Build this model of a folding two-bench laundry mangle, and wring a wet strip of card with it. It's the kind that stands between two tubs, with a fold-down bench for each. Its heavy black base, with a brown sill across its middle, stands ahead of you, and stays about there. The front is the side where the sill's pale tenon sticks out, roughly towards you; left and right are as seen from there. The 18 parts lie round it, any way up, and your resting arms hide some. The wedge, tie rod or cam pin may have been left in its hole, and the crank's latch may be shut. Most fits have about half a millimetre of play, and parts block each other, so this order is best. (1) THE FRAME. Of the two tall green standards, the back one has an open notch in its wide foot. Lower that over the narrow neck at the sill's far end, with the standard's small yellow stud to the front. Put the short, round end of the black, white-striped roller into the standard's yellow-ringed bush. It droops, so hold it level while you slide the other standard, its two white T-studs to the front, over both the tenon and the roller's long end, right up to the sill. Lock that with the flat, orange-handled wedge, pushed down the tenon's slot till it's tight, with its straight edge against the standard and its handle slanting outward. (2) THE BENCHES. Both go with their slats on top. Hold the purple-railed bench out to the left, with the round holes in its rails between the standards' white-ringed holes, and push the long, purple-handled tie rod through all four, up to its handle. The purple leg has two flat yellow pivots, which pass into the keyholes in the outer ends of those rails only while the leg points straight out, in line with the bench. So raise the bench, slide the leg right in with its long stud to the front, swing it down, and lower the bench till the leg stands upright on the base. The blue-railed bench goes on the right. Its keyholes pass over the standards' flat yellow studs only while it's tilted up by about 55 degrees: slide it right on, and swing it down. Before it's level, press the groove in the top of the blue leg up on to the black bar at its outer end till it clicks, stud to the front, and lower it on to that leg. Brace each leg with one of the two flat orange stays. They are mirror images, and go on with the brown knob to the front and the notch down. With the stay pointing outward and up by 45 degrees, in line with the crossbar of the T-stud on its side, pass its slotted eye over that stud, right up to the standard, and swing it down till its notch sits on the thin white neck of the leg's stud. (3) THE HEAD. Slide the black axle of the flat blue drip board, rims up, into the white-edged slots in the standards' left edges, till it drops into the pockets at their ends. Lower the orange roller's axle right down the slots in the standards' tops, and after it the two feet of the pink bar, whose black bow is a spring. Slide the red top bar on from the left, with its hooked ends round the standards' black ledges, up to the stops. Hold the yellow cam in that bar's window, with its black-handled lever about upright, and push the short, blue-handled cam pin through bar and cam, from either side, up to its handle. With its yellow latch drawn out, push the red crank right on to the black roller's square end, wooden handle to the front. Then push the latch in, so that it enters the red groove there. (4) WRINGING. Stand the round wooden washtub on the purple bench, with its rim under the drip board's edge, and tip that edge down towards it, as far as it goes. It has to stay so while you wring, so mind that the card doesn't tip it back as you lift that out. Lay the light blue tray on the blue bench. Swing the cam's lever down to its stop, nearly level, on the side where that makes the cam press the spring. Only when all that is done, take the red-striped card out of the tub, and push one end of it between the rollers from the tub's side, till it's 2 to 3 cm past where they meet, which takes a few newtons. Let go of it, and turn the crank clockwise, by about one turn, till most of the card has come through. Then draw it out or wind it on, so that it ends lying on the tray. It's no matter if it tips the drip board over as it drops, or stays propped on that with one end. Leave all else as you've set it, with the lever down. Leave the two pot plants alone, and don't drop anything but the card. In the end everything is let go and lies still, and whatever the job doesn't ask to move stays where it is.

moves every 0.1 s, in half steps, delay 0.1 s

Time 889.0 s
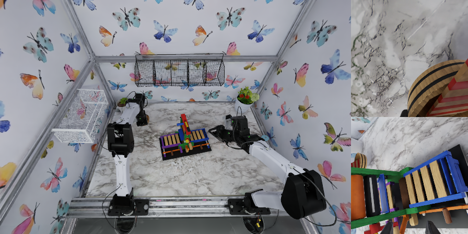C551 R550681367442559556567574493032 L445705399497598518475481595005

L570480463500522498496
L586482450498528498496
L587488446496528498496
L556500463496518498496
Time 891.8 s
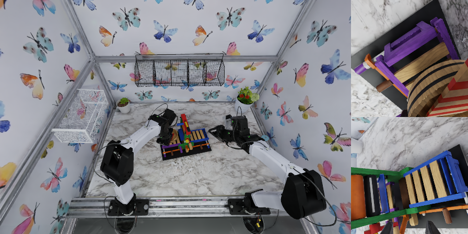C551 R550681367442559556567574493032 L488694360511598519533478592004

L508536494494500502496
L506534494494500502496
L506534494492500502496
L504534492492500502496
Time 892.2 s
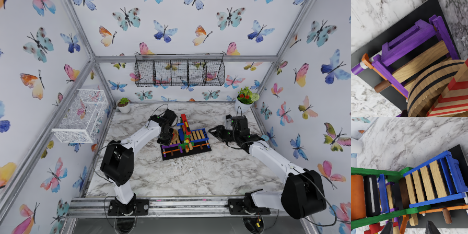C551 R550681367442559556567574493032 L488695361511597520533477592004

L504534492492500502496
L504534492492500502496
L504530492492500502496
L504524494494500502496
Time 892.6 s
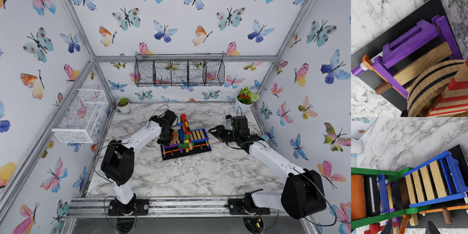C551 R550681367442559556567574493032 L488697360511598519533479592004

L502512498
hold
hold
hold
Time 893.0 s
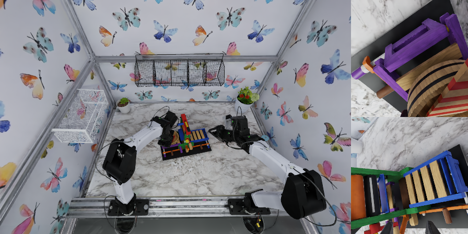C551 R550681367442559556567574493032 L489699360510598517534481592004

hold
L506506502
L510510502498498500496
L512512503
L516506505
L518498507
L522498507
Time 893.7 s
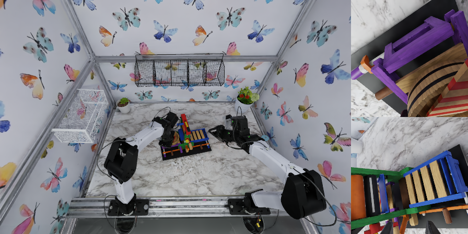C551 R550681367442559556567574493032 L490701360510598516532482593004

L526498507
L520498507
L514498505
L508498502
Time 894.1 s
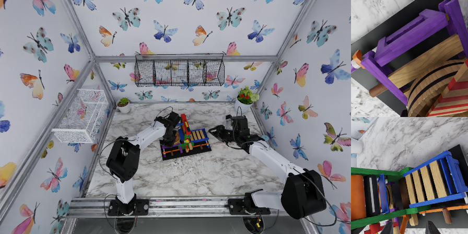C551 R550681367442559556567574493032 L492701360510598517532481593004

L508498502
L508498502
L506498502
hold
hold
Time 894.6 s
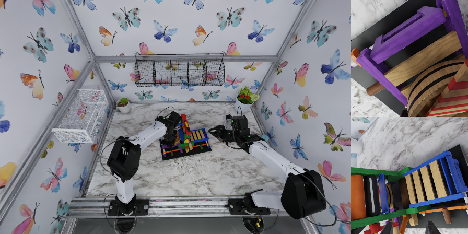C551 R550681367442559556567574493032 L493701361510598516532481593004

hold
L500498500500500500515
L500500500500500500515
L498500500500500500511
hold
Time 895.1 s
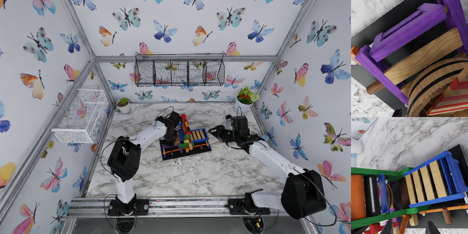C551 R550681367442559556567574493032 L494701361511598516532482593018

L494484498
L490468492498500502500
L488448491500498500500
L486432491
L486446489
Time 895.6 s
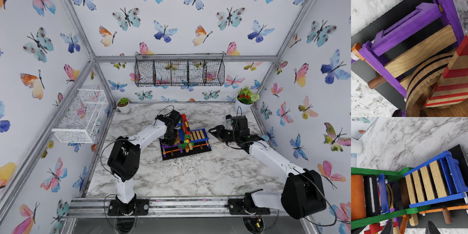C551 R550681367442559556567574493032 L494698361510598515532482593018

L486458489
L486472489
L488478491
L490478496
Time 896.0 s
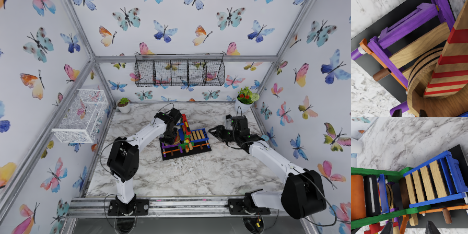C551 R550681367442559556567574493032 L493694360510599514533484593018

L492478498
L494480498
L494486500
L496496500
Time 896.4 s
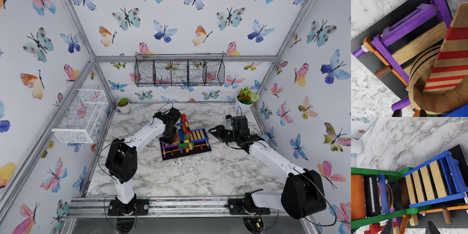C551 R550681367442559556567574493032 L493692359511598516532482593018

hold
hold
hold
R520500505503500484500 L488492501505510512500
R540500508508502468500 L474480501513520523500
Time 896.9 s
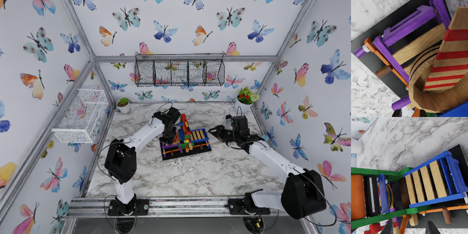C551 R550681367442559556568573493032 L492691359510598516532482593018

R557484517512502455500 L466462502519528531500
R571470521517504447500 L462446504524532535500
R581460520517504443500 L464434506528534537500
R585460514513502441500 L462432504528536539500
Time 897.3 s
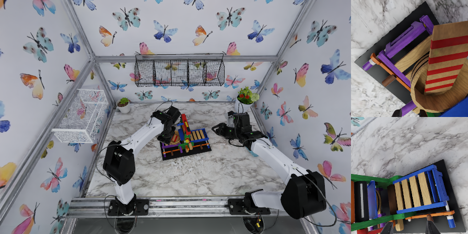C551 R555678370451563560578563497032 L488687360503598521543480588018

R588462504509500438500 L458432502526536543500
R590460496507500438500 L454430502524534545500
R587458490503500440500 L454428502524534547500
R585456484503500442500 L452426500524532547500
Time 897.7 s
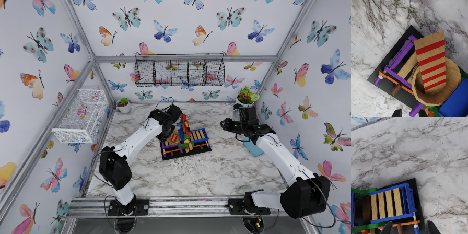C551 R569669374472569567593537501032 L483675360491593535563478575018

R583448482503500444500 L450422498524532549500
R583446478501500446500 L450418498524530549500
R575450474498500452500 L452416498524530549500
R567454473498500456500 L454416496524528547500
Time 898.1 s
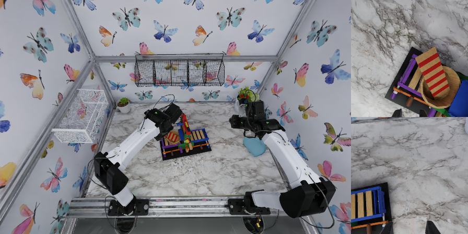C551 R579661374487571569599516502032 L478665359481587545576484563018

R547474474495500470500 L460424496520524543500
R529488477495500480500 L466434496518518537500
R519494483497502488500 L472446499517514531500
R513494487498502494500 L478458499513510527500
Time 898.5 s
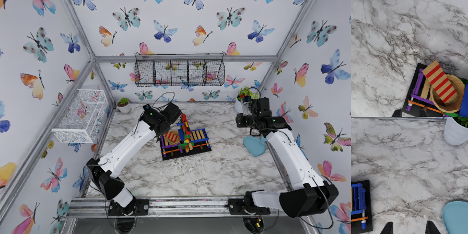C551 R586656372499573569600499503032 L473653358473578557586493551018

R511492488 L484468503511506521500
R508490490 L488472503511506517500
R506490492 L490474504509504516500
R504492496 L490472502511506515500
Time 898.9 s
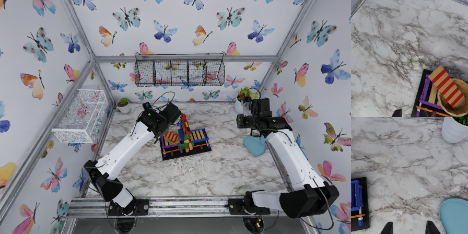C551 R587656371500573568600497503032 L470650357469574560588499547018

R502494498 L490470502511504515500
L490470502511504515500
L492472502509504512500
L494478504510502510500
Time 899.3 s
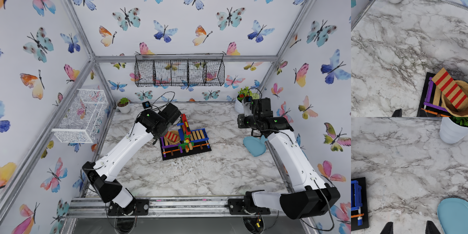C551 R587655370501573568600497502032 L469647356467572562589502545018

L496482504510502508500
L498486504508500506500
L500488506508500506500
L500490506508500504500
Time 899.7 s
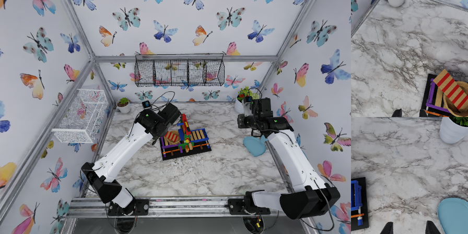C551 R587655370501573568600497502032 L469646356467571563590503544018

L500488506508500504500
L502490506506500504500
L500494506
L502496504
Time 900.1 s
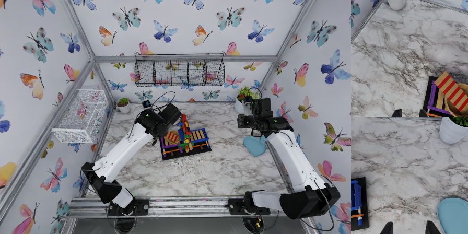C551 R587655370501573568600497502032 L468645356465569564590504544018

hold
hold
hold
hold
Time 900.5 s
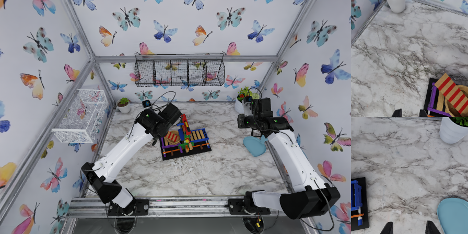C551 R587655370501573568600497502032 L468644356465568565590505544018

L502504502
hold
L502504502
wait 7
R501516474490504500500 L497508484490508494500
R501530446478510501500 L494516468483514487500
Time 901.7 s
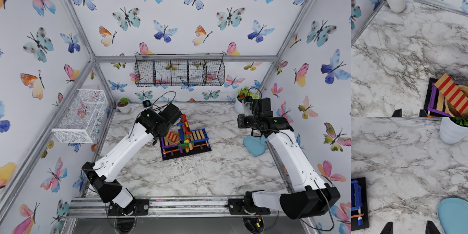C551 R587655370501573568600497502032 L469644357465568564590505544018

R501536436474512501500 L492520460479516485500
R504544420470514501500 L479520443479516481500
R502550410468512498500 L475520433477518479500
R503554404466512498500 L473524429477520477500
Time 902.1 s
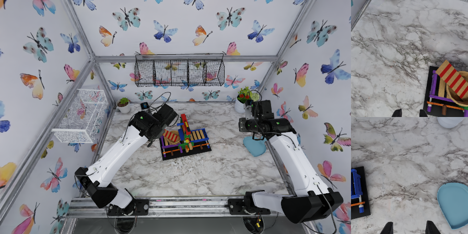C551 R588657364503577563600498498032 L468646353472574561592503538018

R505556398462512496500 L476524423477522475500
R507556396462514494500 L480530417477526473500
R509554404464512492500 L490530425479524475500
R513552400464512492500 L492530424481524475500
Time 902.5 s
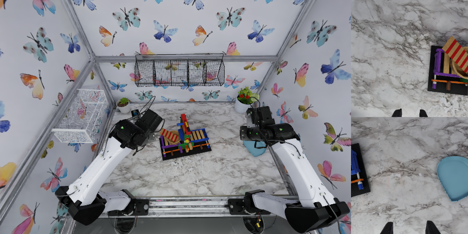C551 R588660349506585552600498492032 L461649341487583555595495529018

R519548399464512490500 L496532422483526475500
R516544409468510491500 L495534430485522477500
R516540419471508489500 L499530432489522477500
R515536433475508489500 L503528440489520479500
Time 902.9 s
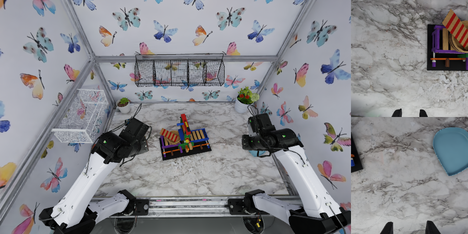C551 R589664337509590543599495488032 L458652330502586551597486521018

R517534443476506489500 L507528444491518482500
R516532449478506491500 L506524452491516484500
R514528459480504491500 L506520464493512488500
R509526468484502491500 L505520470492510490500
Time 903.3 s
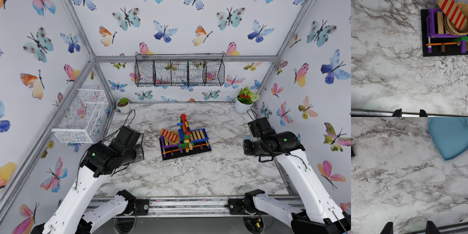C551 R590665331512592537599493486032 L458654323512586549597478514018

R507524476486500493500 L507520472494510490500
R507522480486500493500 L507522472494510490500
R507520482488500493500 L505518474496508490500
R507520484488500493500 L505514476496508490500
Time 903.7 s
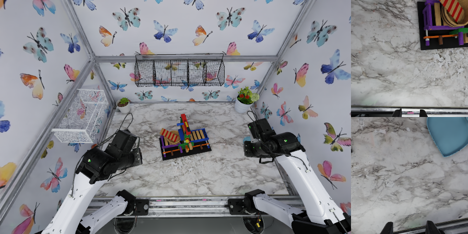C551 R590666329513593536599492485032 L458656319517586547596475511018

R505518486490500494500 L505516476496508490500
R502512492492500496500 L507514480496508492500
R502506496 L507512484496506494500
L507510488496504494500
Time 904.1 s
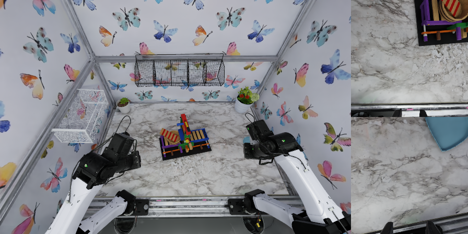C551 R591668327515594532598489486032 L458657317520586547596473509018

L506510490496504496500
L504510490
L504510492
L502508492
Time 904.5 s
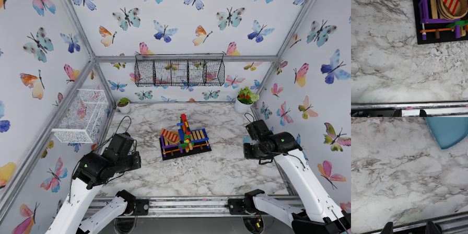C551 R591668327516594531598488486032 L458657316522586546596472508018

L502504496
hold
hold
hold
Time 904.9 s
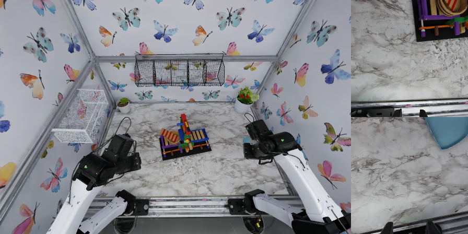C551 R591668327516594531598488486032 L458658316523586545595471507018

hold
R503506530512510503500
R509512560524520505500
R507510558524520505500
R517518569528526505500
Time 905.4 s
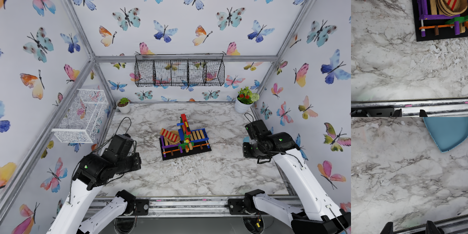C551 R592670330517593532598489481032 L458658316523587544595471507018

R523526573532530506500
R523524561526528505500
R529524565530530505490
R535524570534534506490
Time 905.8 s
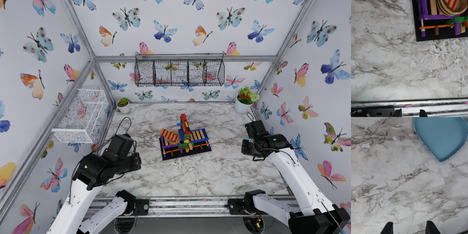C551 R595676336520591536595491469032 L458658316523587544595471507018

R531520558530528505495
R535522558532530504500
R543524562536534504500
R536518550530528503500
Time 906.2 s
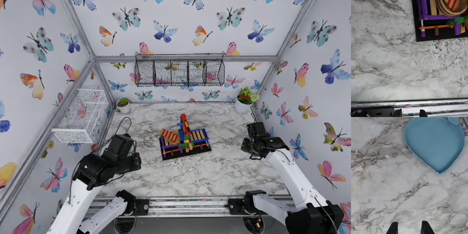C551 R600683343525587542588497453023 L458658316523586545595471507018

R544518548532530504500
R550518552538534502500
R564530545540540502500
R568532541540542502500
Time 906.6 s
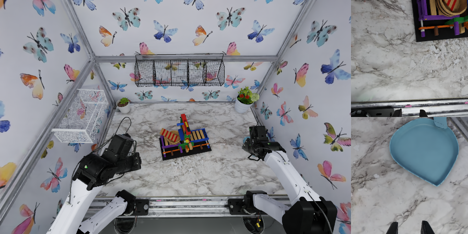C551 R607691346531583545579503439023 L459658316523586545595471507018

R570526537544544500500
R570522535546544498500
R571522521544542498500
R569520513542540498500
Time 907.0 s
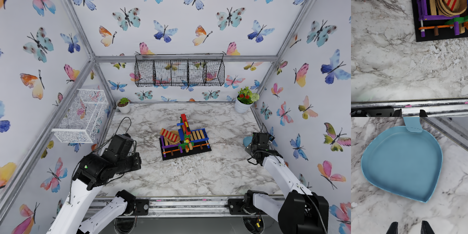C551 R617701347541578547564512424023 L459658316523586545595471507018

R551504516536530496500
R543500514532524496500
R541498512530522495500
R544504502528522495500
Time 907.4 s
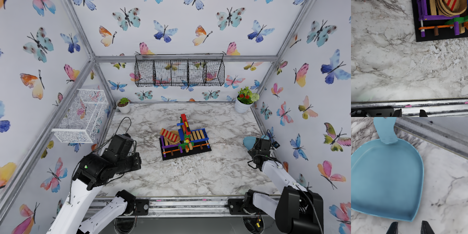C551 R624707345549573548552520417023 L459658316523586545595471507018

R532498506522516495500
R525494517518510495500
R523492525516506497500
R525498523512506497500
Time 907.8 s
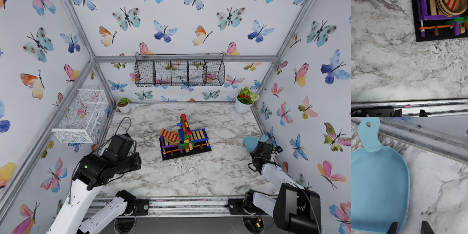C551 R628710343552570548546524414023 L459658316523586545595471507018

R521500521510504496500
R517500521510502498500
R515498521510500498500
R515500519508500498500
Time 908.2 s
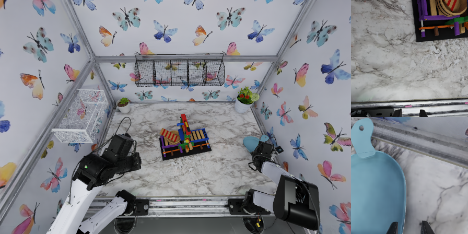C551 R631713344554570546542525413023 L458658316523586545595471507018

R511498521508498498500
R507496518508496498500
R503490518510496498500
R501488516510496498500
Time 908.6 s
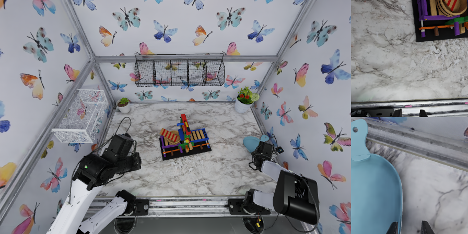C551 R632715345555570545541524412023 L458658316523586545595471507018

R501490516508496498500
R501490516508496498500
R501490514506496498500
R500494508
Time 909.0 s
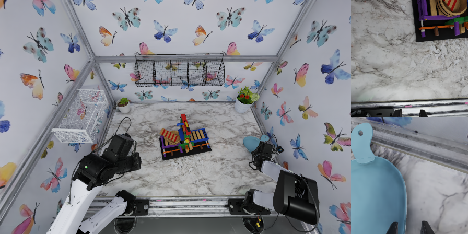C551 R632714346555569548542526413023 L458658316523586545595471507018

R500498504
hold
hold
hold
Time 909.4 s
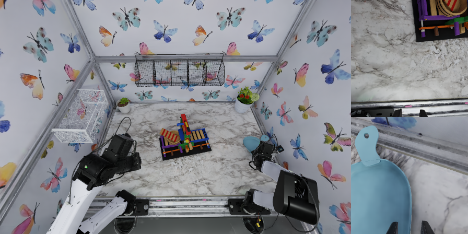C551 R632713347555568550544528414023 L458658316523586545595471507018

hold
R512512507500498502500
R525524515500496502500
R531532523
R526526533502494500500
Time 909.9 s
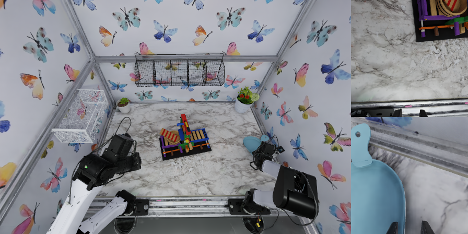C551 R635717347554570547542526413023 L458658316523586545595471507018

R520510539506494496500
R514508533504494498500
R509500522504496498500
R503500512
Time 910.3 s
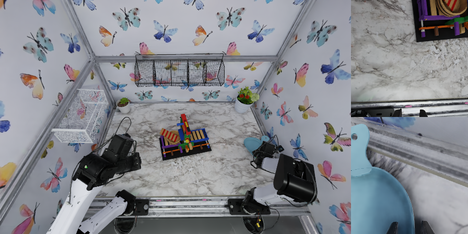C551 R638720351554568550544527415023 L458658316523586545595471507018

R500500506
R500500506
R500500504
R500500504
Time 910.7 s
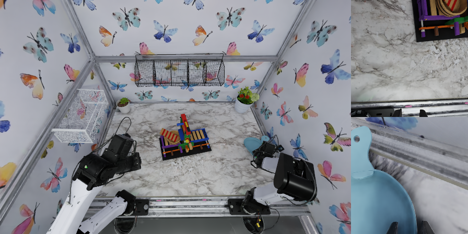C551 R639720352554568550545527415023 L458658316523586545595471507018

hold
R500500502500500502495
R500500500500500500495
R500500500500500500495
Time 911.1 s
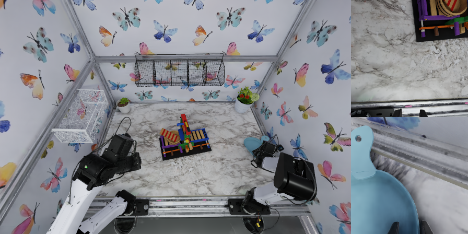C551 R638720352553568551545528415020 L458658316523586545595471507018

hold
hold
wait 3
R502498500500500500495
R502498500500500500495
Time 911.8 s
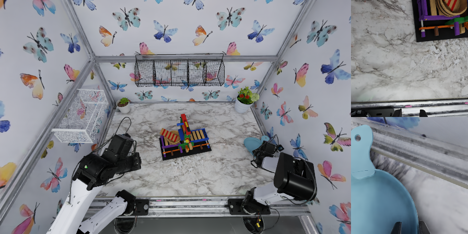C551 R638720352553568551545528415016 L458658316523586545595471507018

R502498500500500500495
R502498502500500500495
R500498502500500500495
R500498502500500500495
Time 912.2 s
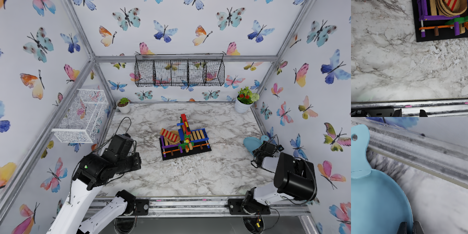C551 R638720352553569550545527415008 L458658316523586545595471507018

R500498500500500500495
hold
hold
R500492498500500500508
R500482498
